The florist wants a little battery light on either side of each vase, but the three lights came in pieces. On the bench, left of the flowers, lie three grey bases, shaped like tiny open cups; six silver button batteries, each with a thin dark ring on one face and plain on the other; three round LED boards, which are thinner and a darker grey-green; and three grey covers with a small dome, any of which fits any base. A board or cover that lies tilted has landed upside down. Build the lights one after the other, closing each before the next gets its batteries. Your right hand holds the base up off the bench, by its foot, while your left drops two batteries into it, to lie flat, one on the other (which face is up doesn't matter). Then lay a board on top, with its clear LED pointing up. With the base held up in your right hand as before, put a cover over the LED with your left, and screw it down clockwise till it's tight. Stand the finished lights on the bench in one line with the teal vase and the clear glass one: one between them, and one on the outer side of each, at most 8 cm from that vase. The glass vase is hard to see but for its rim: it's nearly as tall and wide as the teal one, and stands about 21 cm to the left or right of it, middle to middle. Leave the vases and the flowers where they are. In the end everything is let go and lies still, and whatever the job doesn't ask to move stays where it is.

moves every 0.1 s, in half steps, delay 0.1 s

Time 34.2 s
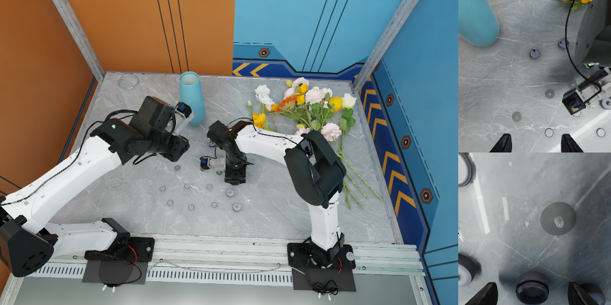C559 R511705348502600499504500600059 L471663353533582547582501442041

R507426499
R509420497515506510500
R513416496525512518500
R512434495521512516500
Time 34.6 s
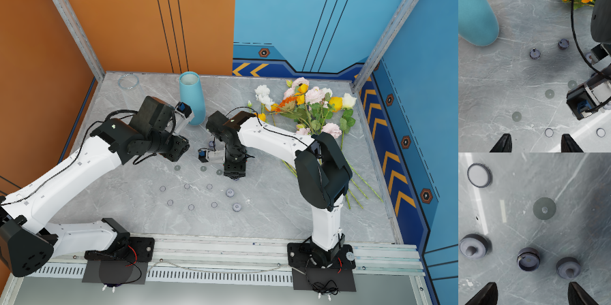C559 R512694348498600505505496600059 L471663353533582547582501442041

R503430503527516524500
R500432506530518527500
R505428514533524530500
R505414528537528537500
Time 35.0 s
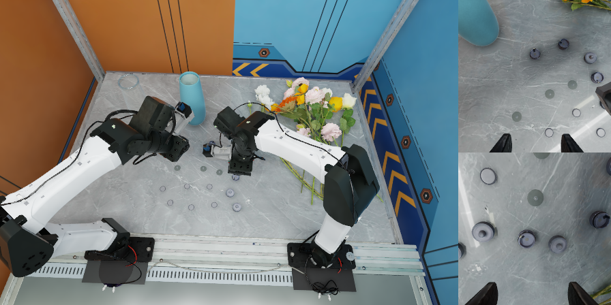C559 R514683347489598518512484598059 L471663353533582547582501442041

R509422548538534538500
R518438560537538537500
R524456573535542535500 L523512498492492497500
R527462582535544535500 L545526496482484492500
